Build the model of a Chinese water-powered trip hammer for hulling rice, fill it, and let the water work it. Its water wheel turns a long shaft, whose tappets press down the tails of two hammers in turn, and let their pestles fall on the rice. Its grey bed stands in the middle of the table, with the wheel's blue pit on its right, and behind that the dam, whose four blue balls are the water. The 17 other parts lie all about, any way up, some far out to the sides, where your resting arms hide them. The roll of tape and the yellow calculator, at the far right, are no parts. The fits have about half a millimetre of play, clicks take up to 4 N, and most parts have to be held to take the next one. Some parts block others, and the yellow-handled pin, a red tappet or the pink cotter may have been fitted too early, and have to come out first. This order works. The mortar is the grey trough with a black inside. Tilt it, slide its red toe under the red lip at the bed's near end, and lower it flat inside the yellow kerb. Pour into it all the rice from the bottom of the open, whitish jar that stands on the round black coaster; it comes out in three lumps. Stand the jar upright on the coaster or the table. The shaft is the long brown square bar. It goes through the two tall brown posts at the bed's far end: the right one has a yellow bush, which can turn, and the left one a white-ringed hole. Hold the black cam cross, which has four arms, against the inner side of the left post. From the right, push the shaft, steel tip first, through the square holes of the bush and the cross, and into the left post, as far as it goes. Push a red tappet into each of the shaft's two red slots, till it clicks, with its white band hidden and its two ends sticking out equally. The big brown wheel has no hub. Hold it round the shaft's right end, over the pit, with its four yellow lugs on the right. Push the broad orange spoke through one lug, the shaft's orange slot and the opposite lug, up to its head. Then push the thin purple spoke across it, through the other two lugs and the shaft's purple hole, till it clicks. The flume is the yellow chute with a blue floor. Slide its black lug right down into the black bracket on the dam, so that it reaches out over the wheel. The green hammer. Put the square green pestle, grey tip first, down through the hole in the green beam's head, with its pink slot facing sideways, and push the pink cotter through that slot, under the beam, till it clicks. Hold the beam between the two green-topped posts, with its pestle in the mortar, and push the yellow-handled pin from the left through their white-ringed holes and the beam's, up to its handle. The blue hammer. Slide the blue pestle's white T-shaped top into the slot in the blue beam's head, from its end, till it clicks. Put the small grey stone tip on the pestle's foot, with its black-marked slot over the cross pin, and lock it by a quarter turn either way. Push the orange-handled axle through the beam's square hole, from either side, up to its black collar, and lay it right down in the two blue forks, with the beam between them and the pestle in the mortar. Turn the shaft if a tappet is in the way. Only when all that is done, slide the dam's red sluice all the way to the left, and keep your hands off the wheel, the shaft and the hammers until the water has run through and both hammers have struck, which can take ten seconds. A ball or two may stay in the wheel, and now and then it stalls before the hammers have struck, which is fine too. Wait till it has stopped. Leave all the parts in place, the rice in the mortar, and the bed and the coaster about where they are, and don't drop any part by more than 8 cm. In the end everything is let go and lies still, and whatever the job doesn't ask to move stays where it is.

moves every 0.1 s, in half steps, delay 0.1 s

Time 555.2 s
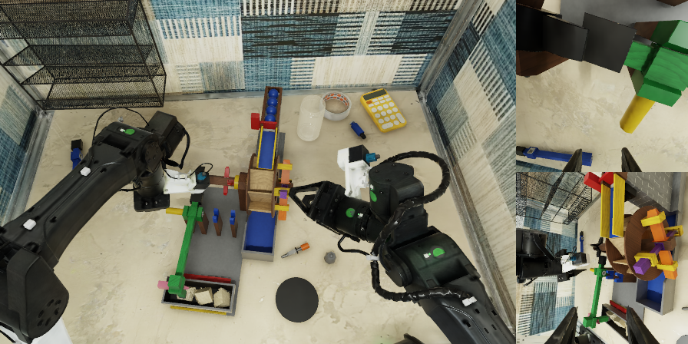C561 R519644319432550554560580502045 L440678332483598510519513403036

R559510524497474461500 L453496519518462485500
R557522532499474461500 L453496519520460486500
R551532534499476463500 L454494519519462488500
R545544540500476466500 L454492519519462488500
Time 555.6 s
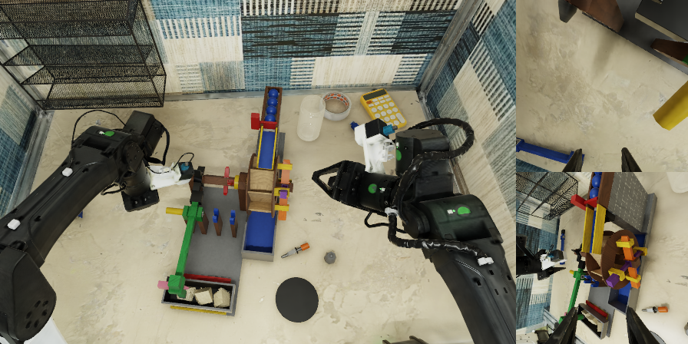C561 R530643326439561551574567509045 L433681334487598512536516408036

R538550546502478467500 L456492520519464488500
R536554554505478468500 L455494518518464487500
R529544543505482474500 L465490513517470489500
R531544548505486474500 L465490513517470489500
